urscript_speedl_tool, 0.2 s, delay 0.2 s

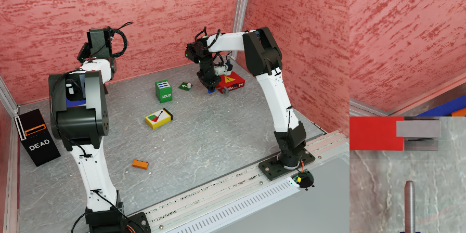R 160 649 903, 24 95 18, 46 6 -88, 12. L -311 419 793, -56 27 78, 67 70 24, 37. Camera 701, -1 67 74, 100 1 0

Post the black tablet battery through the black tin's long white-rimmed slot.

speedl(in_tool([0.001, 0.000, -0.004, 0.01, 0.01, 0.00]), a=5) # right
rq_move(240) # right
speedl(in_tool([-0.052, 0.293, -0.140, 0.17, -0.29, 1.00]), a=5) # left
rq_move(152) # left
